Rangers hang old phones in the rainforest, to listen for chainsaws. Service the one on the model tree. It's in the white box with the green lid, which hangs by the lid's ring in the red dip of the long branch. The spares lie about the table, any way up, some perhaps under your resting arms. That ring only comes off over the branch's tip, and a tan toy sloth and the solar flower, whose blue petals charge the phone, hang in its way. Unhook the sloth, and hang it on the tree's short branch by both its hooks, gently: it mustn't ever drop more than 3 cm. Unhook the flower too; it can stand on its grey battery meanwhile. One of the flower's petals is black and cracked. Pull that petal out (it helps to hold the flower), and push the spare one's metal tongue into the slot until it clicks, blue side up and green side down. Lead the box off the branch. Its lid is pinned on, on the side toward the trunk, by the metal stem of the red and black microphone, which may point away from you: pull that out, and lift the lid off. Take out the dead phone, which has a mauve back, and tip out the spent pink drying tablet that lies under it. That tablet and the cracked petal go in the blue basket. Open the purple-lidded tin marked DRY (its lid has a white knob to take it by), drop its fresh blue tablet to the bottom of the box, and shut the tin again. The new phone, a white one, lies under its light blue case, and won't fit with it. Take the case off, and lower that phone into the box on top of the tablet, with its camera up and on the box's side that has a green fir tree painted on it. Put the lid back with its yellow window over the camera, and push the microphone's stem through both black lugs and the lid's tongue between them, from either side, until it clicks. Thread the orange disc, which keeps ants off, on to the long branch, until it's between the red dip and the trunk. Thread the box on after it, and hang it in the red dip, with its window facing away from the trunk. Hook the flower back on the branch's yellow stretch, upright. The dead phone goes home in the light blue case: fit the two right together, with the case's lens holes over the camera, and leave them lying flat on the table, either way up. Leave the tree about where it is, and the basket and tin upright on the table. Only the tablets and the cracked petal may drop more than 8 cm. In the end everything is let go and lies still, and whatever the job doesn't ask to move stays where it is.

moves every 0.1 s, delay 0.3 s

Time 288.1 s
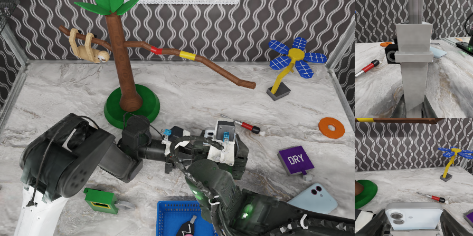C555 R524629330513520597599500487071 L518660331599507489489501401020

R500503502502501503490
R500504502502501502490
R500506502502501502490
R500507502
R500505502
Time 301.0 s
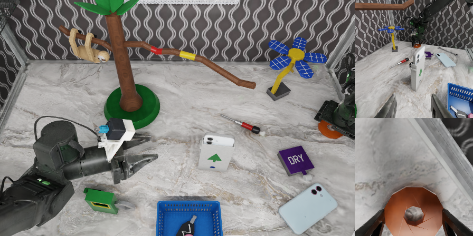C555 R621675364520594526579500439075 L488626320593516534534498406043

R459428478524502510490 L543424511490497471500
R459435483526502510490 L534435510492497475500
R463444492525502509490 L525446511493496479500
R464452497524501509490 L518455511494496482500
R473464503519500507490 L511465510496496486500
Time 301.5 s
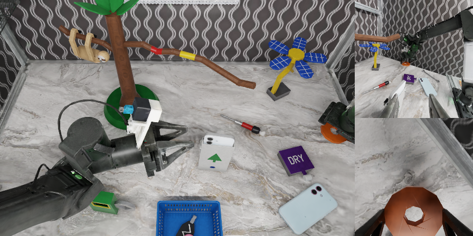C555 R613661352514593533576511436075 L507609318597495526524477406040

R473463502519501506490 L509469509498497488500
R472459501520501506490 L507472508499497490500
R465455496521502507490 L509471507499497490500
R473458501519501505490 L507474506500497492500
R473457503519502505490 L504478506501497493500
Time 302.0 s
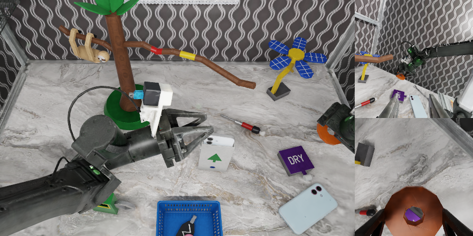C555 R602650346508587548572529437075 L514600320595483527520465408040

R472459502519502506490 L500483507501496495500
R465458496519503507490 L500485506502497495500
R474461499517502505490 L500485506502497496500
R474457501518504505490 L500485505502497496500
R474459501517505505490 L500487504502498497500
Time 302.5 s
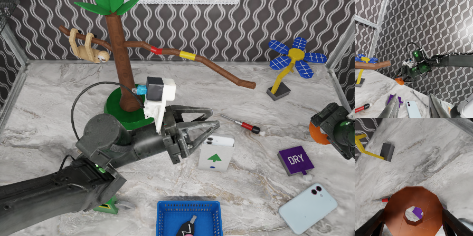C555 R591641341504580560568542440075 L516596320594479528519462409040

R467458497518506505490 L500491503502498498500
R476462500516505504490 L500496501
R479460500516507504490
R478460500516509505490
R471456498518509505490
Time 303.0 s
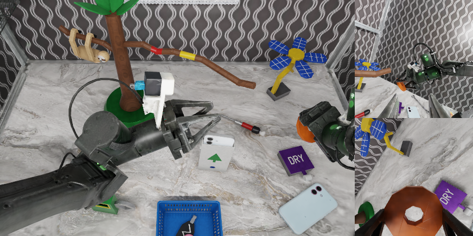C555 R579631337500571570563554445075 L516593321592476530520463409040

R478460499516507505490
R482460498516509505490
R480459497516510506490
R472453495518510506490
R480456497517509506490
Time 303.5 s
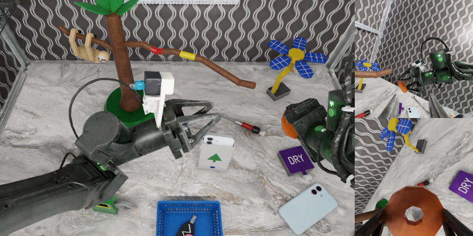C555 R568623335501563577558563448075 L516593321592476530520463409040

R485451498518511507490
R483448497518512507490
R475443495520511508490
R482450497517509507490
R486455497516512508490
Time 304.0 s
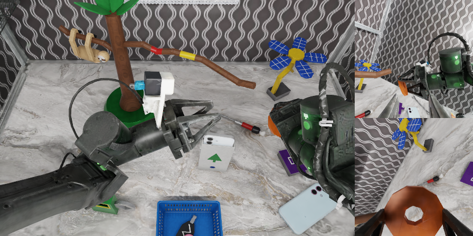C555 R557617332504556583552570451075 L516593321592476530520464409040

R484456496515512508490
R478454493516511508490
R485458495515510507490
R492462496513511507490
R495465496512510506490
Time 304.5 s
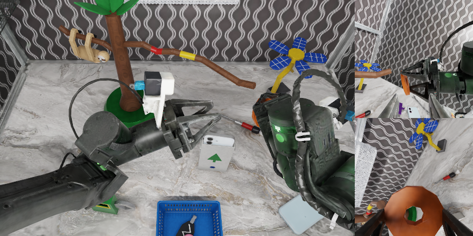C555 R545606330506544589546578458075 L516593321592476530520464409040

R492466495511508506490
R494468495511507506490
R497472496509506505490
R499474497508506505490
R498475497508505505490
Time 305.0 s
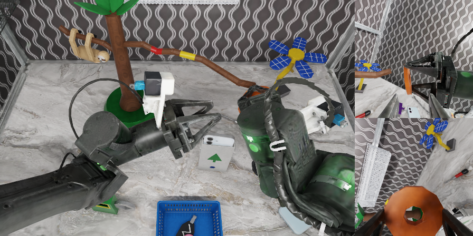C555 R538599328510536593540584463075 L516593321592476530520464409040

R497475496508504505490
R497475496507504504490
R496475496507504504490
R499476497507504504490
R502480497506503504490
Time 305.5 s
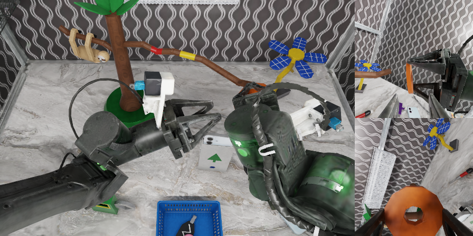C555 R536596327512532594537586465075 L516593321592476530520464409040

R504482498505503503490
R503483498505502503490
R503483498505502503490
R503483498504502503490
R502484498504502503490
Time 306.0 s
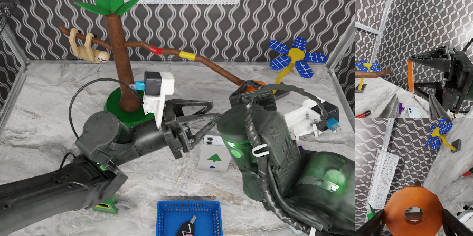C555 R534594327514530594536587467075 L516593321592476530520464409040

R502486498503501503490
R502494498
R502498499
hold
hold
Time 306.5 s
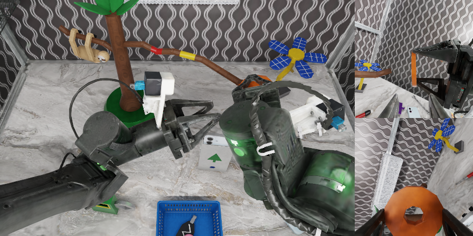C555 R535590327515527595533589469075 L516593321592476530520464409040

hold
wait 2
L510497503
L518494505499501500500
L522492507
L521496510
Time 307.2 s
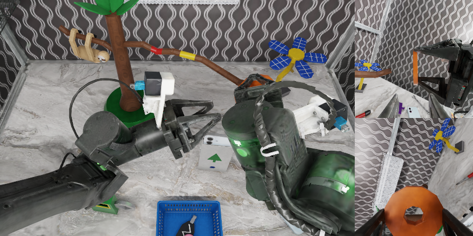C555 R535589326515527595533590470075 L516593321592476530520464409040

L517501511
L515503510498498501500
L512502510
L508502508
L507501508
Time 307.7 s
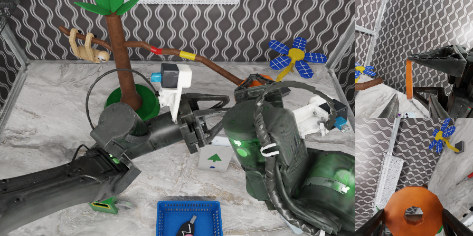C555 R535589326515527595533590470075 L523589322593475527517464408040

L508501508
L510501508
L511501508
L508503507
L505503506
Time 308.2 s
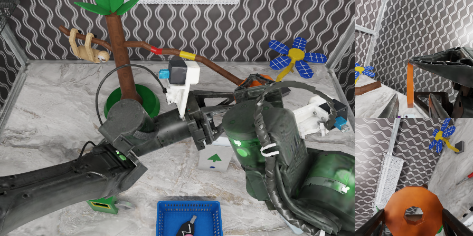C555 R535589326515527595533590470075 L526588323593475528518463409040

L503503505
L503503505
L503503505
L503502505
L502502504
L501501502
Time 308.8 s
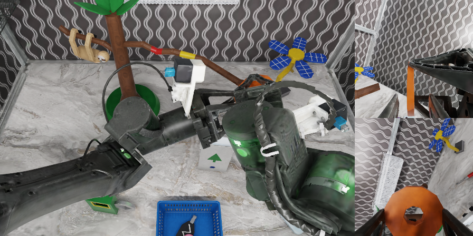C555 R535590326514527595533589469075 L528588324593476528518463409040

hold
hold
L500500500500500500460
L500500500500500500460
L500500500500500500481
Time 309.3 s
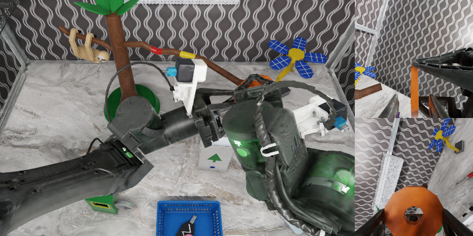C555 R535590326514527595533589469075 L528589325592476530519463409040

L499500501500500500493
L499500501500500500493
L499500501500500500493
L500500500
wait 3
R500500500500500500518
R499500500500500500518
R499500500500500500517
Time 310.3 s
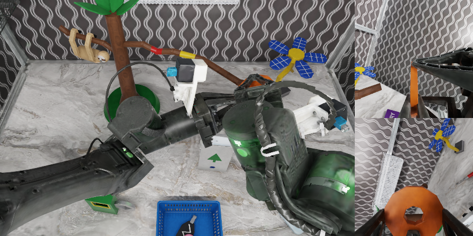C555 R535590326514527595533589469075 L529589325593476529519463409008

hold
L499498500
hold
hold
R498497486 L500498499
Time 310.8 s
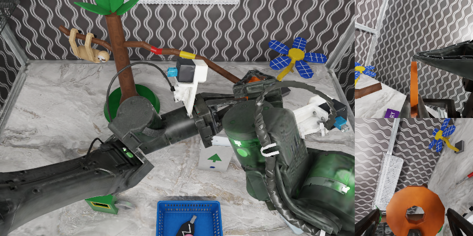C555 R535590326514527595533589469092 L529590325593477529519462409008

R496493471 L500498499
R498491469 L500498499
R512497478501496495460
R525509487501492489460
R531520498500486484465
R526523508500482483486
R518524516499478482493
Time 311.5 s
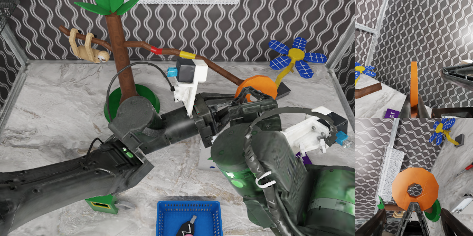C555 R533589318508528596535589471064 L529590325593477529519462409008

R510525518499473481500
R506525518500470481500 L505503504502494504493
R503523516501468482500 L510508509504487508493
R501522515501466483500 L515514513504481511493
R499520515502465483500 L516519515504478514493
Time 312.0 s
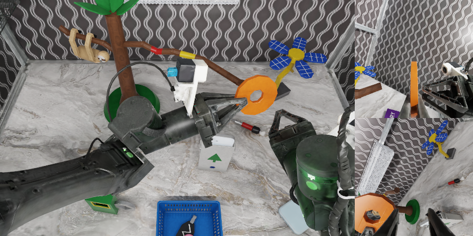C555 R550601320501531595556579474040 L529589325593477530520463409008

R498520515503464484500 L516524519504476516493
R496520515503463484500 L515529523503475517493
R495519516504463484500 L512529523503476516493
R493519517505464484500 L509528521502478515492
R492520516505464484500 L503521516501484511493
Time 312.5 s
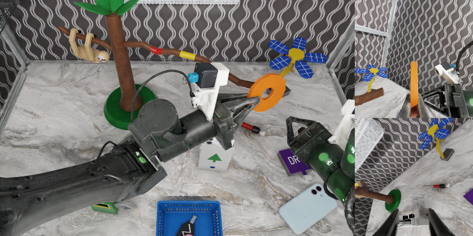C555 R561613326484540590575564486040 L535591327587483546540473413008

R493520516506465484500 L500513511501489507493
R494516518508467484500 L498508507500494504493
R494512521509468484500 L499506504500497503492
R493508524510469484500 L501506502
R494508525510469484500 L501506501
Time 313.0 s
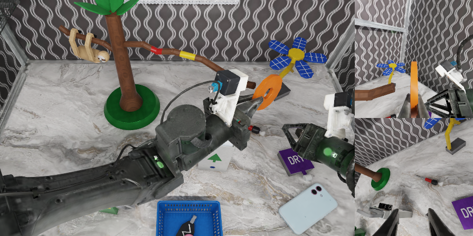C555 R564629333463552577587549508040 L538597332578493562560482422008

R493513524508470484500 L501505500
R493518523506471484500 L501504500
R491521522504472485500 L501503499
R489523521503472485500 L501502499
R488524520502473485500
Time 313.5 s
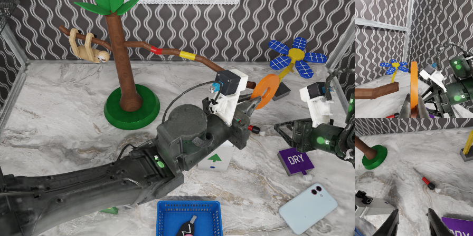C555 R564638342451560563587532538040 L538598333577494564562483424008

R486526519501473485500
R487528518500473485500
R491529517500475485500
R494523510499481489500
R494521506499484490500
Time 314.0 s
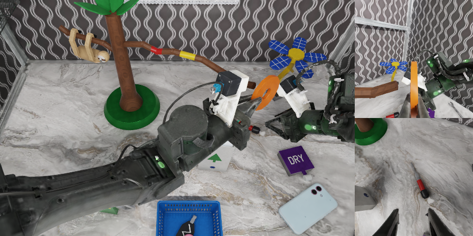C555 R562648352447570548577515563040 L538598333577495564562483423008

R494518505498486492500
R493517507498486493500
R494517506498488494500
R495514501497491496500
R496512499497492496500
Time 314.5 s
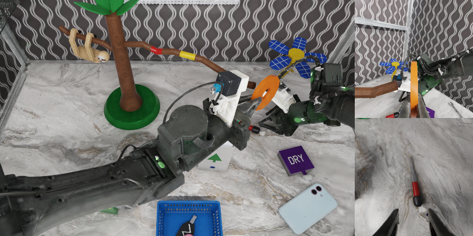C555 R560655359449578537563504577040 L538598333577495564562483423008

R495511500497493497500
R495512501497493497500
R494513501497493497500
R495514501497493497500
R495511499497494498500
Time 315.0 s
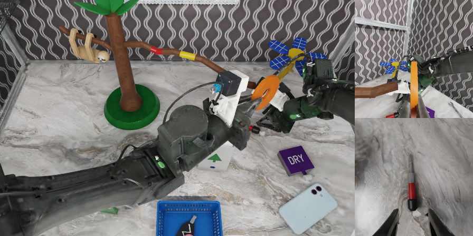C555 R559659361452582532556500583040 L538598333577495564562483423008

R496508498497495500500
R496506496497497501500
R496506497497497501500
R496506497497498501500
R496506497497498501500
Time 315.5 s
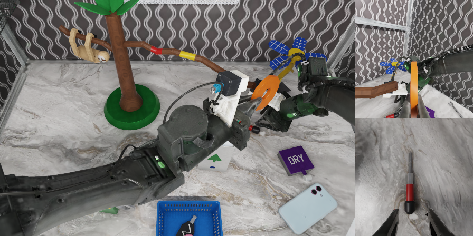C555 R559661363454584530552498586040 L538598333577495564562483423008

R496505496498498502500
R496503497
R497500498
R497500499
R497500499
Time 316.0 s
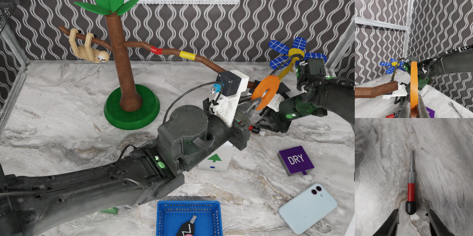C555 R559662362454584527551500586040 L538598333577495564562483423008

R497500499
R498500499
hold
hold
hold
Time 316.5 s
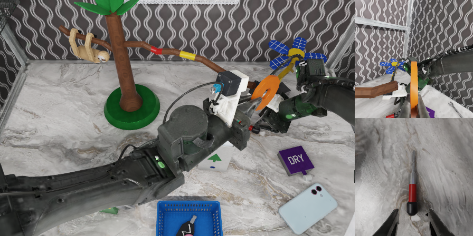C555 R558662362452584527550501587040 L538598333577495564562483423008

hold
L498500502
L495500504499499499492
L494500504
L493500504
L491498505
L490496506
